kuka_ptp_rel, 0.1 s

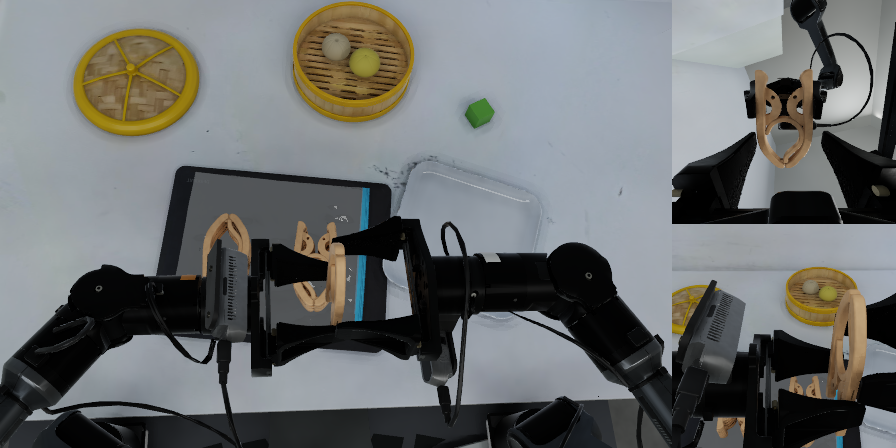R joints 27 60 -50 92 62 97, 139 -15 359, 0 100 5, -97 -2 25, 84. L joints -35 61 -42 -96 55 91, 134 -3 319, 2 -100 -6, 96 4 -27, 64. Camera 3 26 901, 34 -6 -94, -3 -100 5

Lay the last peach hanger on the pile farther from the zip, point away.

R: PTP_REL {A1 -1.60, A2 -0.42, A3 0.21, A4 -0.30, A5 1.37, A6 0.32}
R: GRIP(85.8)
L: PTP_REL {A1 1.74, A2 -0.52, A3 0.57, A4 0.75, A5 1.44, A6 -0.60}
L: GRIP(57.1)
